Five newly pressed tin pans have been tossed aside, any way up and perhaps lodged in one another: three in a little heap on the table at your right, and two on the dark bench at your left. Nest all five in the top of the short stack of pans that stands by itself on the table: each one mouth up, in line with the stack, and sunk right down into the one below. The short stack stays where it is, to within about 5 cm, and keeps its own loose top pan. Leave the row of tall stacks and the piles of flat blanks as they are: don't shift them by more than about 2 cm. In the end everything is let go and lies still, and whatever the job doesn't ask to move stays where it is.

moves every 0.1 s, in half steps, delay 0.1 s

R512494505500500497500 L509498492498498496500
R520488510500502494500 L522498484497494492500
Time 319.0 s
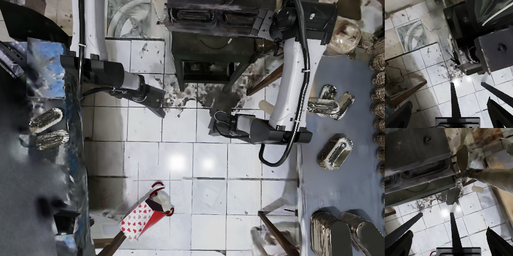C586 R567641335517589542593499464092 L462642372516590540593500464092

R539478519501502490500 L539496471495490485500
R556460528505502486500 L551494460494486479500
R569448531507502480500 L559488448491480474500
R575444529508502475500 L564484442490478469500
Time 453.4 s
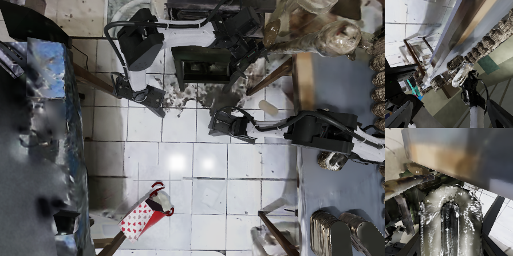C586 R632682271489577563514564424067 L568673317573553456569442543091

R565490424474464463490
R563488422474464463490
R562488421474466463490
R563490420474466463490
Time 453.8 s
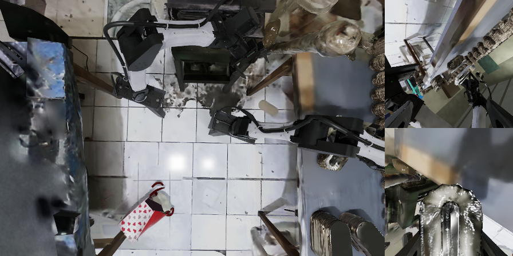C586 R643680262496584554538551423067 L568674317573553456569442543091

R563490420472466465490
R563494422472466465490
R563494422471468464490
R563500422470468465490
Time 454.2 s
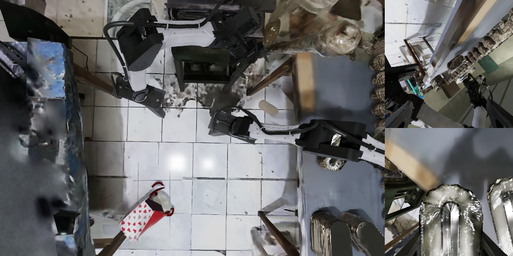C586 R652678253504589545557534426067 L568674317573553456569442543091

R563502422468468464490
R562518427468468467490
R555526431467468471490
R536524447475476480490
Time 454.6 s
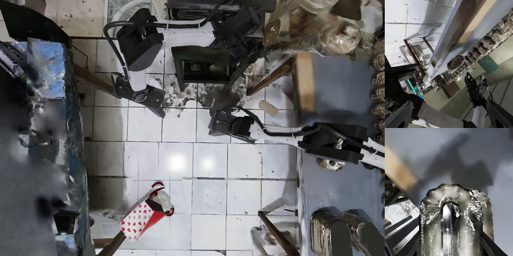C586 R662680245516592535573513433067 L568674317573553456569442543091

R520530459481486488490
R511534467485492492490
R500544473490496499490
R494530476490498502490
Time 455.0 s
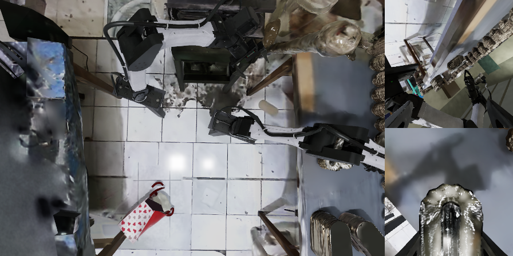C586 R665686243519593531578505438067 L568674317573553456569442543091

R494522476492500501490
R497520476493500499490
R496520478494500500490
R496516478493502499490
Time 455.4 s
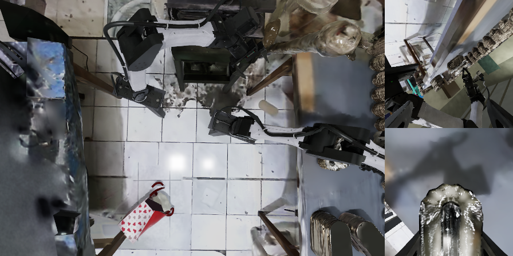C586 R665689243518593531579505438067 L568674317573553456569442543091

R497512479493502499490
R494512479494502500490
R497510479493502499490
R497510479493502499490
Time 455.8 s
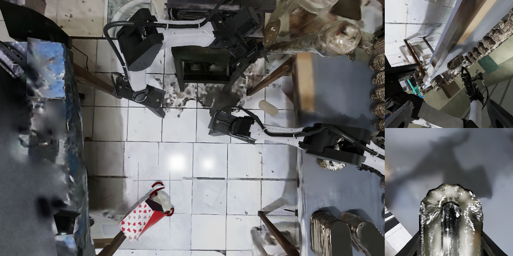C586 R665691243518593531579505438067 L568674317573553456569442543091

R497504479493502499490
R497500479493502499490
R497500479493502499490
R497500479493502499490
R497500479493502499490
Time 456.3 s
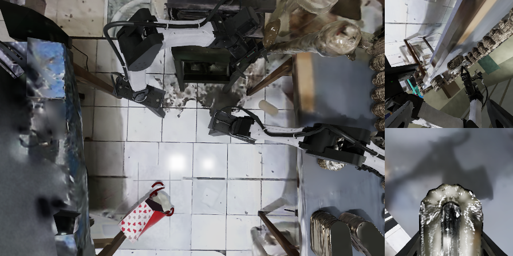C586 R665692242518594530578505438067 L568674317573553456569442543091

R496498483
R498496487
R499494492
R501494493
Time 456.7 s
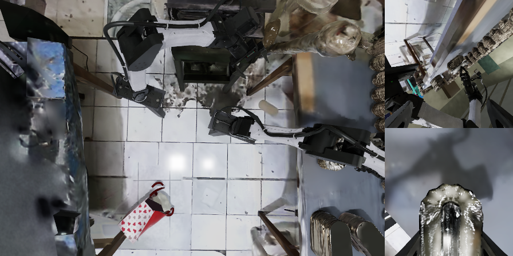C586 R665693241518594529578504438067 L568674317573553456569442543091

R500494494
R500494494
R500496497
hold
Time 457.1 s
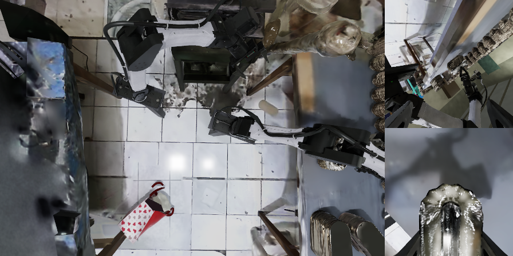C586 R665692240519594527578503437067 L568674317573553456569442543091

hold
R502498504
R502498504
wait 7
R501498501500500500520
R501498501500500500520
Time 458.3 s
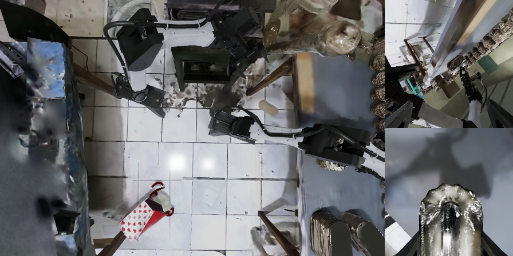C586 R665692240519594527578503437069 L568674317573553456569442543091

R501498501500500500517
hold
hold
hold
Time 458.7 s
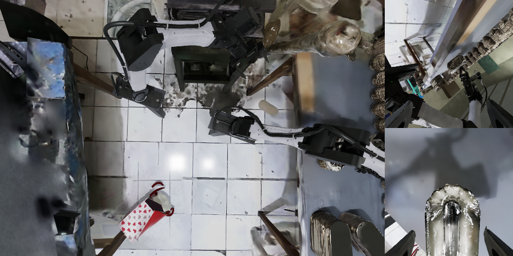C586 R665692240519594527578503437086 L568674317573553456569442543091

R501488499501500499506
R501476499501500499506
R504458498
R506444500
R508442499500500494500
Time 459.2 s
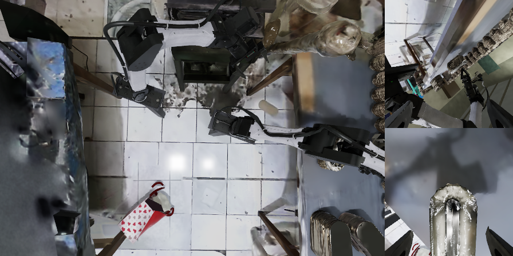C586 R664685240519594527578502437091 L568674317573553456569442543091

R507450501
R504462501
R506466500
R506484500
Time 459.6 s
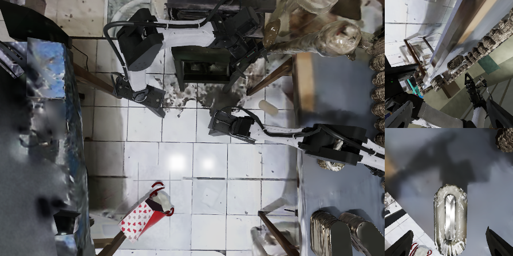C586 R665674240522594526578499437091 L568674317573553456569442543091

R507500501
R504518501503500505500
R504524501503500505500
R504528501505500507500
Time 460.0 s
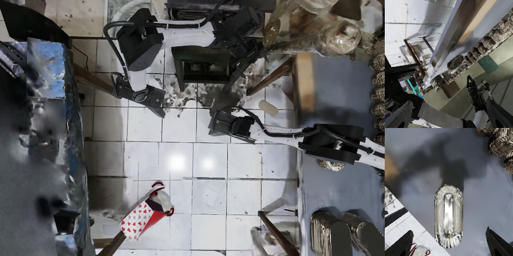C586 R665671239524594525578497437091 L568674317573553456569442543091

R501528501505500507500
R501528501505500507500
R503528503505498507500
R503526503505498507500
R500520503503500505500
R501506501
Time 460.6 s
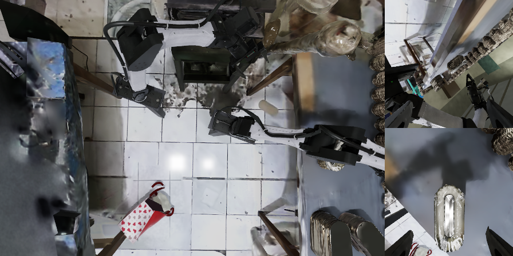C586 R665675239521594527578501437091 L568674317573553456569442543091

hold
hold
hold
hold
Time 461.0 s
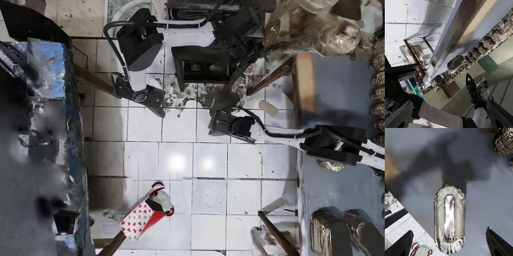C586 R665674240521594527578501437091 L568674317573553456569442543091

hold
hold
hold
hold
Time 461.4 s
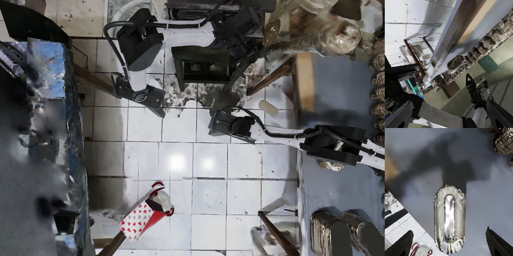C586 R665674240521594527578501437091 L568674317573553456569442543091

hold
hold
hold
hold
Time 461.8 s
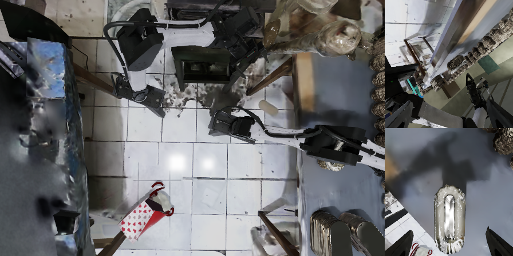C586 R665674240521594527578501437091 L568674317573553456569442543091

done
